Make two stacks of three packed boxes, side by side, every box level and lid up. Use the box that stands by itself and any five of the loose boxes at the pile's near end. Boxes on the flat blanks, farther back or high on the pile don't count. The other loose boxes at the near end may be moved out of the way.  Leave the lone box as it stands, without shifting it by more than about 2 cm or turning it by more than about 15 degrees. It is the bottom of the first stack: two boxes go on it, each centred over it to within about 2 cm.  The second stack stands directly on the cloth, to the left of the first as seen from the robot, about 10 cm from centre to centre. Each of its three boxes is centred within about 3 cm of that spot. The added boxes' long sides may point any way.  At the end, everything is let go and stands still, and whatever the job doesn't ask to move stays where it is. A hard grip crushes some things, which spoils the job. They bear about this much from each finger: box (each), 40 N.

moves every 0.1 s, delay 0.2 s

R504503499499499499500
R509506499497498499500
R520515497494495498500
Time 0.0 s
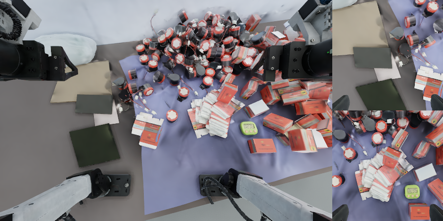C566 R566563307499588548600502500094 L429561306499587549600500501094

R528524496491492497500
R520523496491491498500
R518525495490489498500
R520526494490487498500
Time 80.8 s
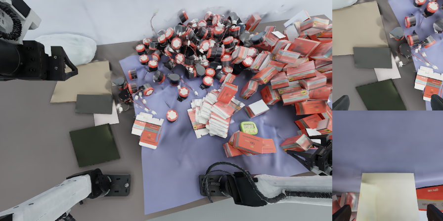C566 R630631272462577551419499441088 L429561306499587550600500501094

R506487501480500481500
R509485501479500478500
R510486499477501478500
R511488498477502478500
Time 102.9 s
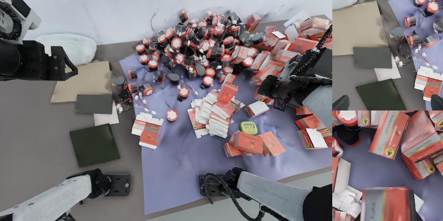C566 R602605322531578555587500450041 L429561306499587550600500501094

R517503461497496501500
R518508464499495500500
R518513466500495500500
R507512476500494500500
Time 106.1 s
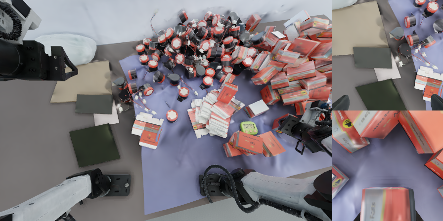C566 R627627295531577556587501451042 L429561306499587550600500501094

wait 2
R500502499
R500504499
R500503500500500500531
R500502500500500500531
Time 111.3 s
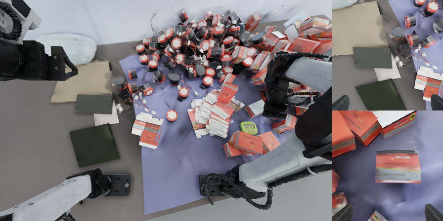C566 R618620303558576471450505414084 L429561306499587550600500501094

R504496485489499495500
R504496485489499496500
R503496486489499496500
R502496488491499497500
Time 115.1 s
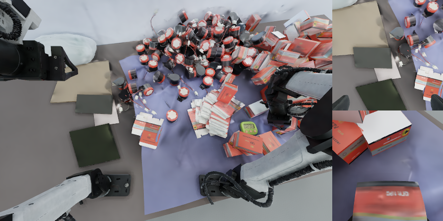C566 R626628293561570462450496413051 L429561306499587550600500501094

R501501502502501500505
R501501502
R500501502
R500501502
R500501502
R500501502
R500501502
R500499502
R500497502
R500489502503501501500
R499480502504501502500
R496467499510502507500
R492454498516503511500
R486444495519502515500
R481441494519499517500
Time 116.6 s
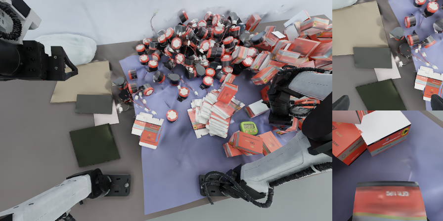C566 R627627293558573464448500415051 L429561306499587550600500501094

R474448490518497520500
R470455488516496522500
R467459487516495523500
R465459488518495523500
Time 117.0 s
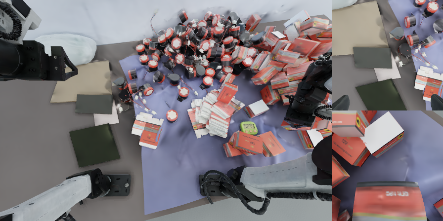C566 R625612291548586480443513419051 L429561306499587550600500501094

R463460489519495523500
R461460489520495522500
R460462491520495522500
R459464492521496522500
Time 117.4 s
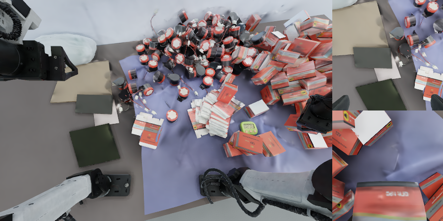C566 R621604286531595496439517422051 L429561306499587550600500501094

R459466493521497522500
R459467494522498521500
R461468496522499521500
R463469498523500520500
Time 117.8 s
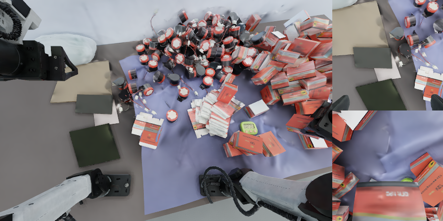C566 R615598282513598513434519428051 L429561306499587550600500501094

R466471501523501520500
R468473503523502520500
R470477504522504520500
R471481504522506521500
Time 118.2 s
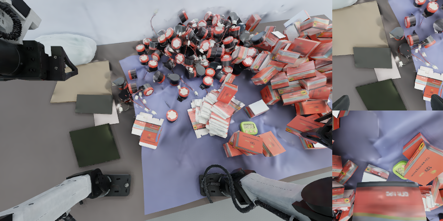C566 R611595278498595530425519436051 L429561306499587550600500501094

R471489503521507522500
R470498500520508523500
R468508497518509523500
R468512495517510522500
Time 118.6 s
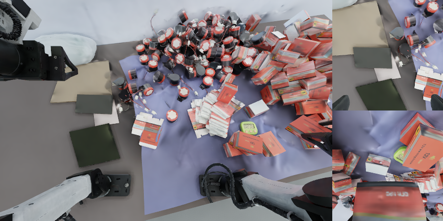C566 R609594276488588546416516448051 L429561306499587550600500501094

R473504499515507516500
R480501502514505510500
R485499504512503506500
R485501503511503506500
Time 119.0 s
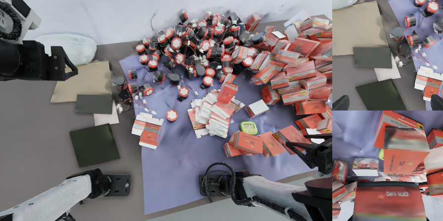C566 R603603271478581555408502460051 L429561306499587550600500501094

R487499504510503505500
R489496506510502503500
R491495508509500502500
R492494509508500501500
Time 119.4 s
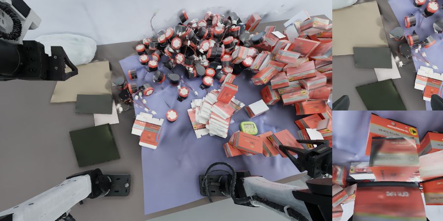C566 R601608268477577560406499465051 L429561306499587550600500501094

R492494510508499501500
R492495509508499502500
R492493509507499502500
R492495508506499502500
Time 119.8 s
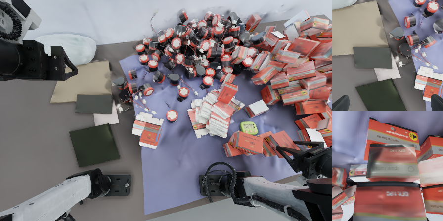C566 R601610268477576561406500466051 L429561306499587550600500501094

R493497507505499502500
R493496507505499502500
R493496506504499502500
R493496506504499502500
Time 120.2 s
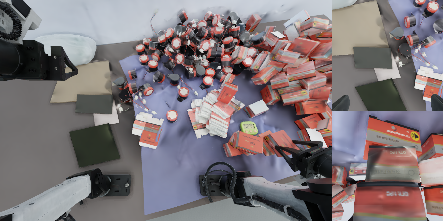C566 R600611269477574563406500466051 L429561306499587550600500501094

R493496506504499502500
R493495506504499502500
R494495506504499502500
R494495506504499502500
R494495505503499502500
R494495505503499502500
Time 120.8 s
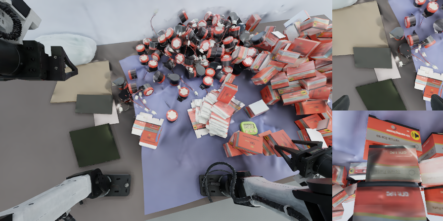C566 R600611269477574564406500466051 L429561306499587550600500501094

R495496504503499502500
R495496503
R496496503
R496496502
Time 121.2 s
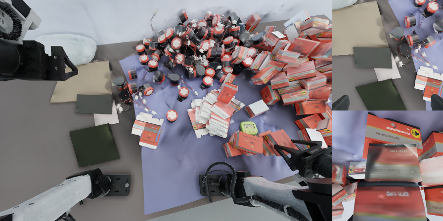C566 R600611270477573565406501466052 L429561306499587550600500501094

R496496502
R496496501
R496497501
R497497501
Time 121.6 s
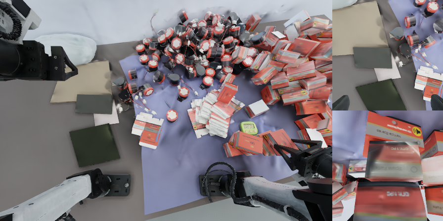C566 R600611270477572565406501466052 L429561306499587550600500501094

R498498500
R499498500
hold
hold
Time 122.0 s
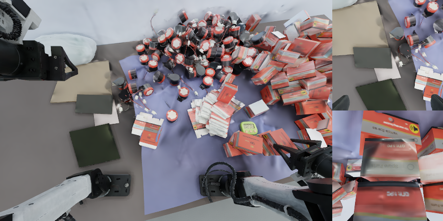C566 R599610270476571566406500466052 L429561306499587550600500501094

hold
R502499500
R502499500500500499537
R502499500500500499537
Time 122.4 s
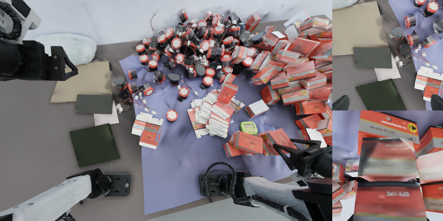C566 R598610270475571566406499466052 L429561306499587550600500501094

R502499500500500499521
hold
hold
hold
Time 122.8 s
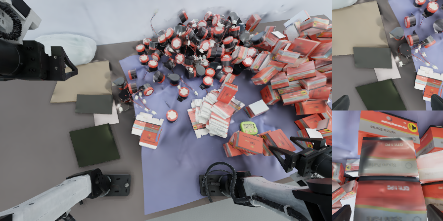C566 R599610270475571566406499466088 L429561306499587550600500501094

R502498498
R502496496
R504490491
R504486486
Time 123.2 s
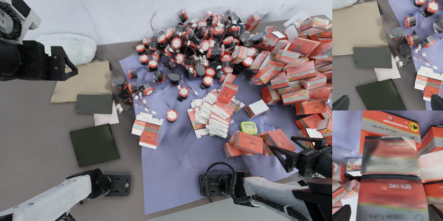C566 R599610270476571566406500466088 L429561306499587550600500501094

R505482482
R503480479
R505485480498499501500
R505492482497499499500
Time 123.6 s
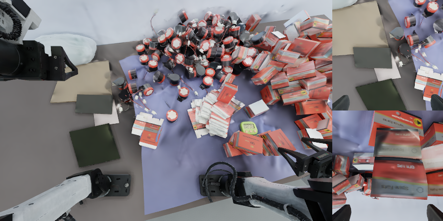C566 R602603268479571567406504466088 L429561306499587550600500501094

R505498485496498498500
R505501487496498498500
R506502488496499499500
R504504489496500500500
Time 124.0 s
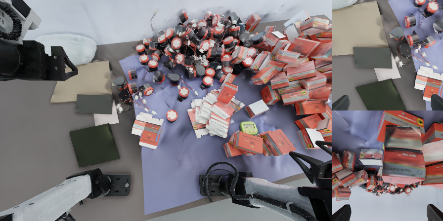C566 R605598264481571568406508466088 L429561306499587550600500501094

R504504489496500500500
R505504489496500500500
R507503488496500499500
R508504488496500499500
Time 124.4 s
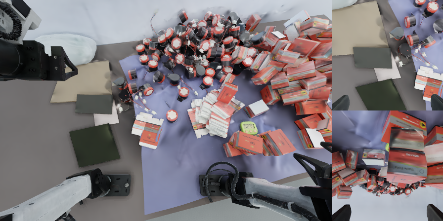C566 R606597263483572567407510465088 L429561306499587550600500501094

R505505490496500500500
R502506491496500501500
R501507492496500501500
R500507492496500501500
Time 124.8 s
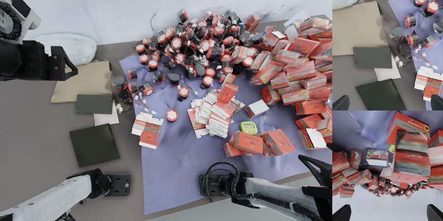C566 R608596262485573567407513465088 L429561306499587550600500501094

R501507492496500502500
R501507492496500502500
R501506493497500502500
R500504496
R500501498
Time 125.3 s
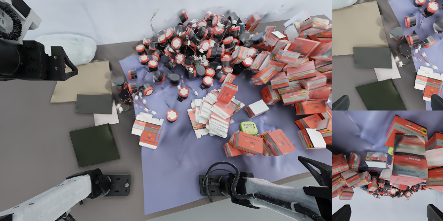C566 R608597261485574566407512465088 L429561306499587550600500501094

hold
hold
hold
hold
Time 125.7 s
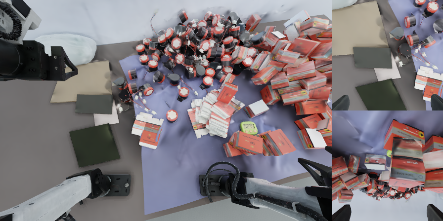C566 R609598260484575564407510464088 L429561306499587550600500501094

hold
hold
hold
hold
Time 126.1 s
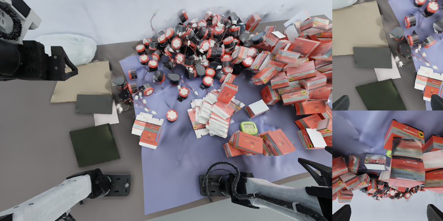C566 R609598260484575564407510464088 L429561306499587550600500501094

hold
hold
hold
hold
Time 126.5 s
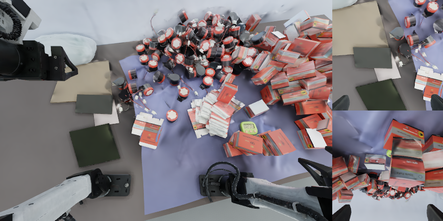C566 R609598260484575564407510464088 L429561306499587550600500501094

hold
hold
hold
hold
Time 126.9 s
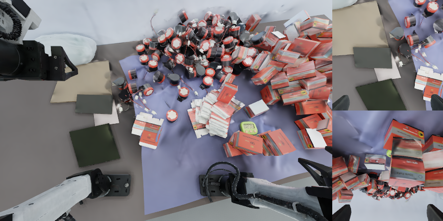C566 R609598260484575564407510464088 L429561306499587550600500501094

done
